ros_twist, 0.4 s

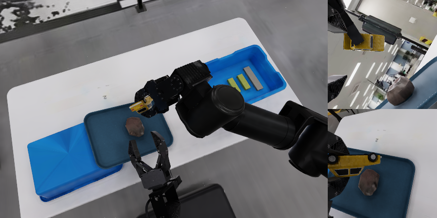R 483 30 214, 23 47 -85, -93 -15 -33, 39. L 396 61 185, 99 0 15, 7 88 -47, 75. Camera 237 48 817, 33 -12 -94, -35 -94 0

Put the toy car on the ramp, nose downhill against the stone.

right_twist: {linear: {x: -0.016, y: 0.020, z: 0.012}, angular: {x: 0.12, y: 0.08, z: -0.15}}
right_gripper: {position: 0.000}
left_twist: {linear: {x: 0.014, y: -0.026, z: 0.005}, angular: {x: 0.11, y: -0.07, z: -0.02}}
left_gripper: {position: 0.075}
